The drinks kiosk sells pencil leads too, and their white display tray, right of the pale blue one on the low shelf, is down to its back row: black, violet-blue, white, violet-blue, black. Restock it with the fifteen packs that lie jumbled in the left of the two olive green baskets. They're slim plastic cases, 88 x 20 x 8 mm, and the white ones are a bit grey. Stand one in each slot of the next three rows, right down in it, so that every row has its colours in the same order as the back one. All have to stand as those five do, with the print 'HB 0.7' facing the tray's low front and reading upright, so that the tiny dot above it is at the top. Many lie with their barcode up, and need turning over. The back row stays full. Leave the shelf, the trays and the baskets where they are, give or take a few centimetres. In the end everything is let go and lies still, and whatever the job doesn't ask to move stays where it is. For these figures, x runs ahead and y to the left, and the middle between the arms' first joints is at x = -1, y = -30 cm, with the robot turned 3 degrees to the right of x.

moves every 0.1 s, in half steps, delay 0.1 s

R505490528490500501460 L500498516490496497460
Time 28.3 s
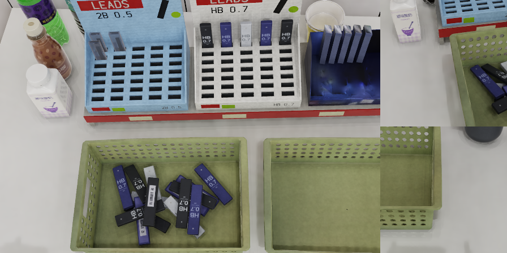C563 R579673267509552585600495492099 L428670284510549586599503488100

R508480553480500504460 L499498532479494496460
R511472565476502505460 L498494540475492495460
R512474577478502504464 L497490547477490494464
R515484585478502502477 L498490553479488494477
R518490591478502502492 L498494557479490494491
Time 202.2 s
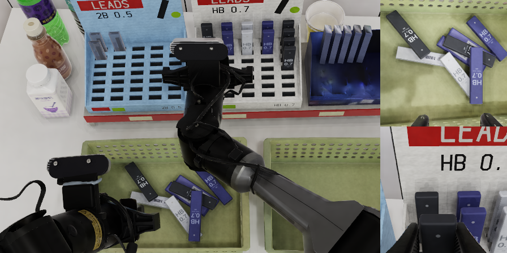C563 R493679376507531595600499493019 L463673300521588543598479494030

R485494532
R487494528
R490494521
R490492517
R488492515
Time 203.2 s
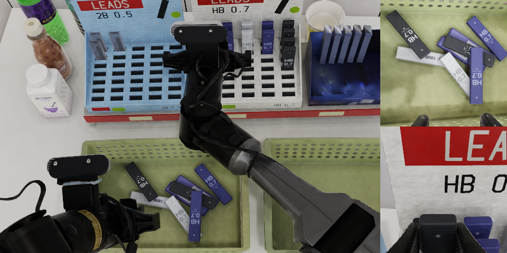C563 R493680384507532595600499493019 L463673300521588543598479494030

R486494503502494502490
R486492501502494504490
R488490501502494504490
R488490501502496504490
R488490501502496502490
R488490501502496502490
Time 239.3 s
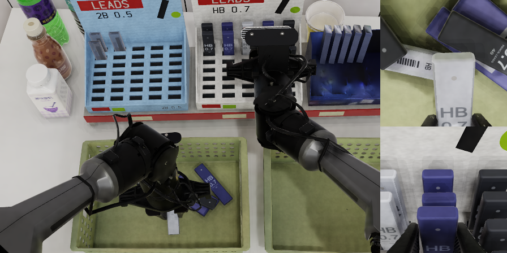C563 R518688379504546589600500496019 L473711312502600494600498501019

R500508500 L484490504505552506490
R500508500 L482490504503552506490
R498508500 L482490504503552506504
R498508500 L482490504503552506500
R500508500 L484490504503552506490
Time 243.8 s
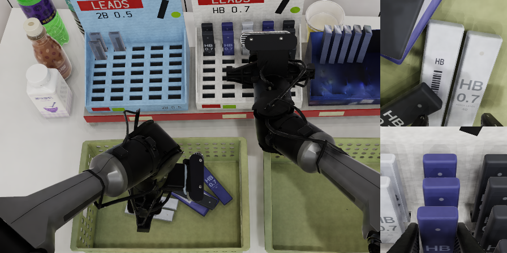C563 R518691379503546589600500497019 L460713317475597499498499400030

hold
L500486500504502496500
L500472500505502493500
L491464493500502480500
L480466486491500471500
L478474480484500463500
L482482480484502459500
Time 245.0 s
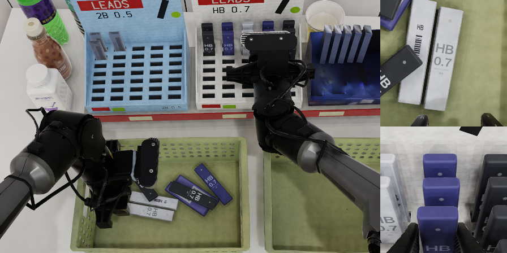C563 R518691379503546589600500497019 L454704314514599489498490401030

L500470518517498456500
L502478516515500470500
L505488510510500483500
L505496506505500493500
L504498504
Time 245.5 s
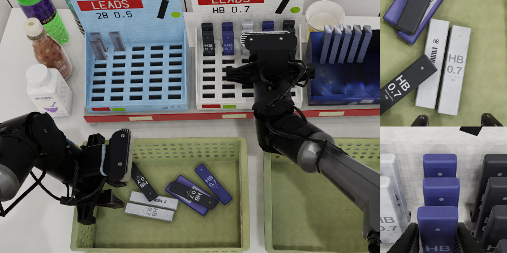C563 R518691379503546589600500497019 L453700316534594495497496400030

L504498504
L504498504
L504500502
L502500502
hold
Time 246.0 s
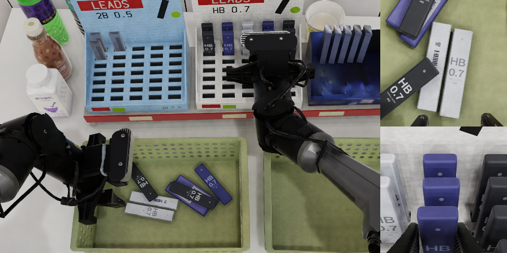C563 R518691379503546589600500497019 L454700316535593497498497400030

hold
hold
L501506494493488507500
L501512488485476514500
L498518484480464518500
L496520484478460522500
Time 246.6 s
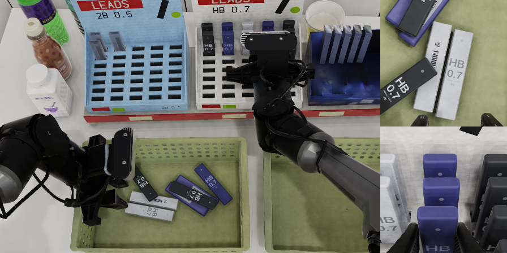C563 R518691379503546589600500497019 L454700315533594496505494400030

L494522485480458524500
L493522487481458526500
L493522489483458526500
L493520491485458528500
L493518493489458527500
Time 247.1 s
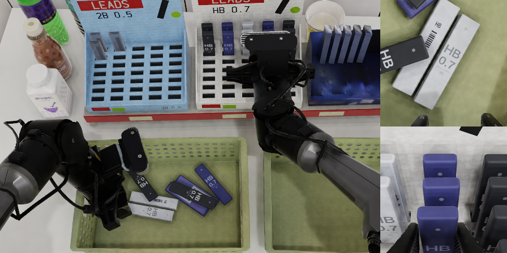C563 R518691379503546589600500497019 L454704312519598491534485407030

L494514497493458529500
L494512499497458528500
L494512501499456528500
L494510505503456526500
L494508505505456526500
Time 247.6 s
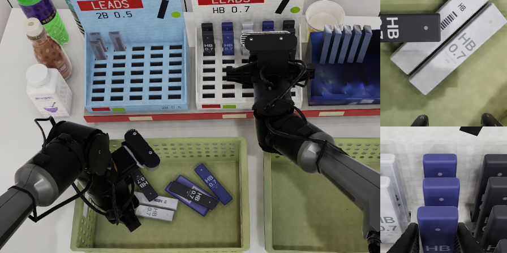C563 R518691379503546589600500497019 L453707311504600491562490422030

L495506507507456525500
L495506509509456525500
L497504510513456525500
L497502512515456525500
L499500514516456522500
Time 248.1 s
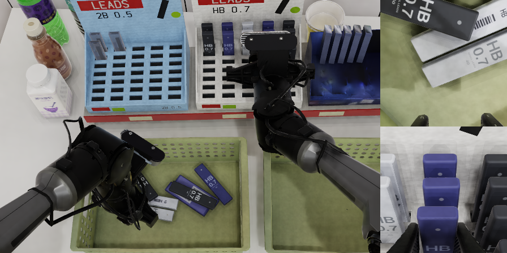C563 R518691379503546589600500497019 L453708311491599496583505444030

L499500514518458520500
L501498514520458520500
L502496516522458520500
L504496518526458517500
L504494518528458515500
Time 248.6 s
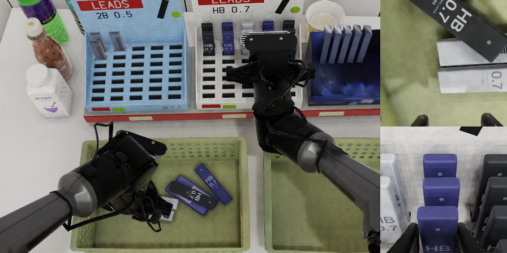C563 R518691379503546589600500497019 L454708313479598504593521472030

L506494519530458513500
L508492519531460511500
L510490519533460509500
L512488521533462507500
L514488521535462504500
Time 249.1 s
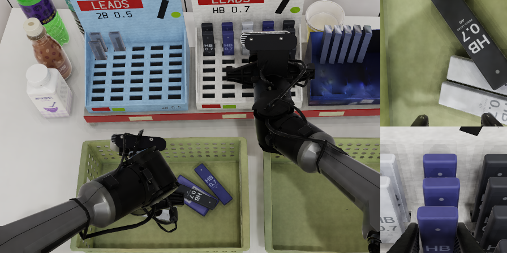C563 R518691379503546589600500497019 L457708315471594516596529503030

L516488522536462502500
L518486522538464500500
L520484522538464498500
L522484520538468496500
L520486518534472496500
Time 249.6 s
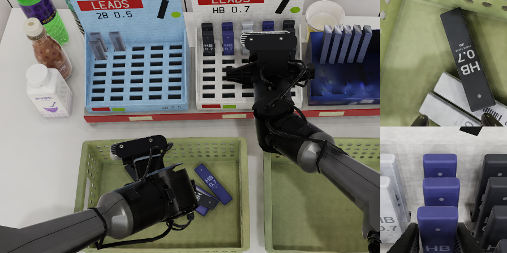C563 R518691379503546589600500497019 L461706318467589530592523532030

L516486516528476497500
L514488515524480497500
L514486515524482495500
L514486515524484495500
L514486515524484495500
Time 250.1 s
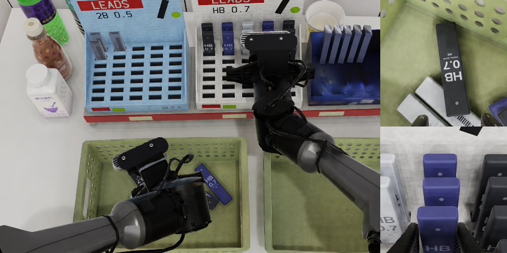C563 R518691379503546589600500497019 L465705319466585539587512549030

L509490511516490498500
L505492510510494501500
L501494510506496503500
L499494508504498504500
L499494508505498506500
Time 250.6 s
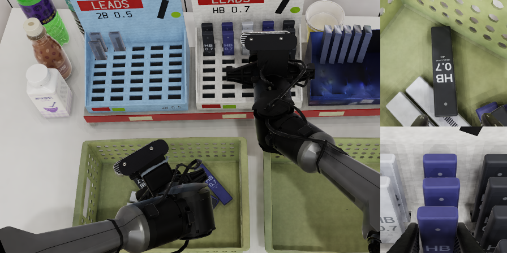C563 R518691379503546589600500497019 L466704320466584543584506554030

L499492508505498506500
L499494506
L498496504
hold
hold
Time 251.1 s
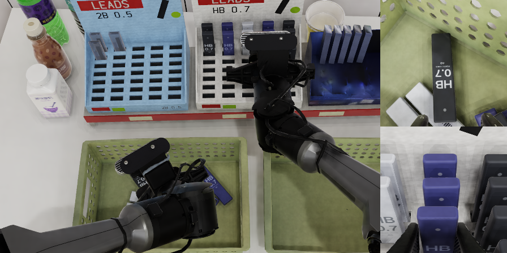C563 R518691379503546589600500497019 L466704321464582544583507555030

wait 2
L482512520498500504500
L466524540497498506500
L457532551495498509500
L470526539495502507500
L477528531496504504500
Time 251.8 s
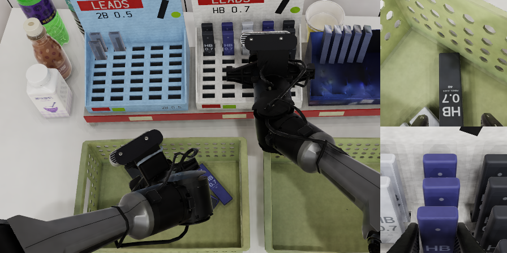C563 R518691379503546589600500497019 L461706326459581542581511557030

L481528526496504502500
L480530524
L484524516496502502500
L491526507
L494526503
